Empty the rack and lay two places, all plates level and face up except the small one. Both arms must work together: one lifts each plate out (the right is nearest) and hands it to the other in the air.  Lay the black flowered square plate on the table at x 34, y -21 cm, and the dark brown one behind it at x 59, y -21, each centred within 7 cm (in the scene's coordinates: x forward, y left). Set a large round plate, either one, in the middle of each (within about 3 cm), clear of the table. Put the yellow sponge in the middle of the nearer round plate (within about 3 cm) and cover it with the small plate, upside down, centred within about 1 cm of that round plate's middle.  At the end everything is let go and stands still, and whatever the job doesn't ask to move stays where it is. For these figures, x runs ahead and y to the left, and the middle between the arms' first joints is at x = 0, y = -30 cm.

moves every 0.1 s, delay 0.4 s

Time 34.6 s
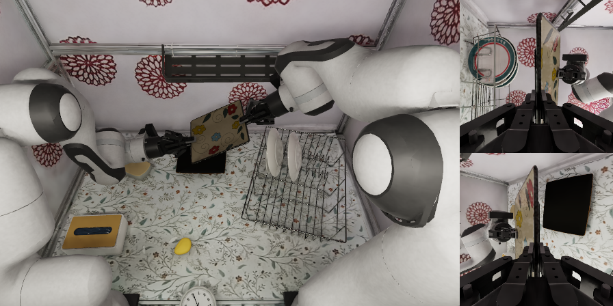C550 R510652410425566511566575506006e564558297 L469671406599487511487401499005e405578336

R513493498500500499511 L489500499
R523487496500501496508 L482504494500500502495
R528487493499502492500 L480507490500501504495
R528494492500503487500 L484510485500502507495
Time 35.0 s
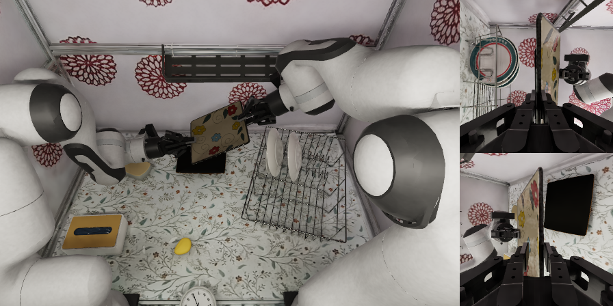C550 R510651410425565511566575506023e564557296 L469672407599487511487401500005e405578336

R527500492500504483500 L489512483500502509495
R526505492500506481500 L491513481500501510495
R527504492501506480500 L491513481500501510495
R529503492501505480500 L490513481499501510495
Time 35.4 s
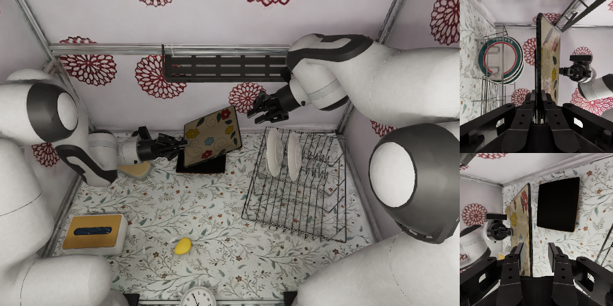C550 R520646409431571512572569505032e567557291 L462675404599492510492400500005e404578335

R529504491500505480500 L490513482499502510495
R527504494500506481500 L491513482500502510495
R526505494500506481500 L491513482500502510495
R521510499499505481500 L491513482499501510495
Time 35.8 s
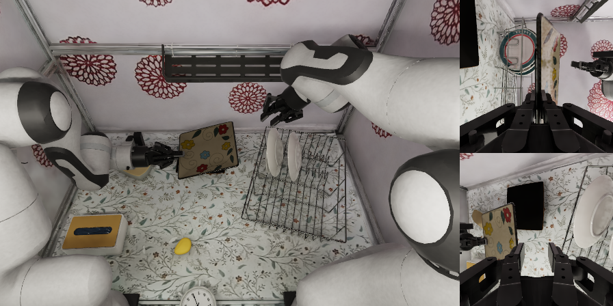C550 R531647406454587517588547499032e569557282 L458681397599506509506400500005e404574330

R517513504499505481500 L490513481499501510495
R511519510498505481500 L490512481500501510495
R508521513497506481500 L490512482500502510495
R507522515497506481500 L491513482500502510495
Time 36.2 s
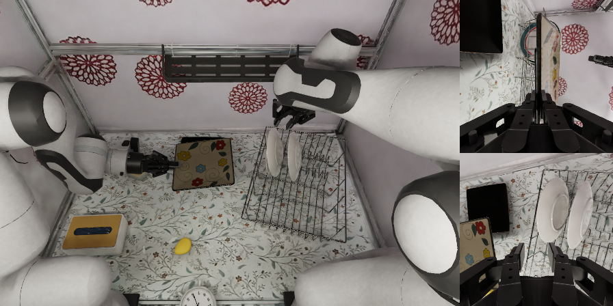C550 R543649403481596519597521491032e567557278 L454688389597521506521402501005e405571326

R507521515497505480500 L490514482499502510495
R507518513497504482500 L491512483499501510495
R506515511497504485500 L492509485500501508495
R505511510498503489500 L494506490500501506495
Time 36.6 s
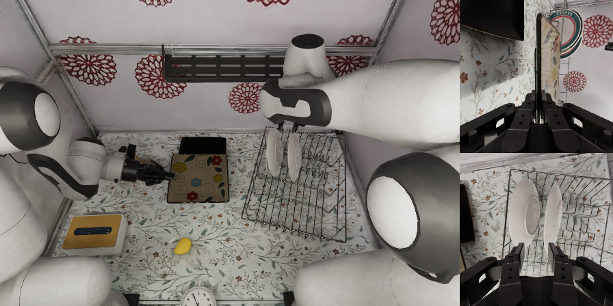C550 R547655406506598517599497484032e563556283 L450693383594534505534406501005e406568321

R503506505499502494500 L496503494
R501506504499501495500 L496503496500500503495
R503505504499501494500 L496502495500500503495
R501507506499502493500 L496503493500501504495
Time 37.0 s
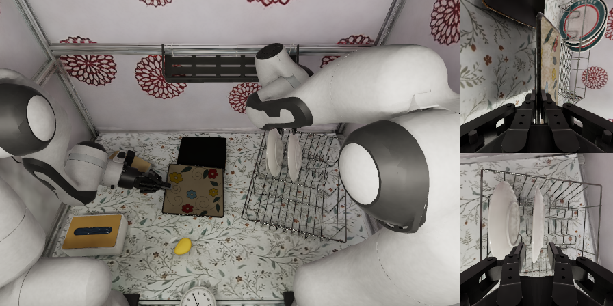C550 R550664410531594511593471478032e559558297 L446699376588547503547412502005e407565317

R500508505499501494500 L497502494500501503495
R501506504499501494500 L497503496500500503495
R501503503500501497500 L498501497
R500503504500501497500 L498500497500500502495
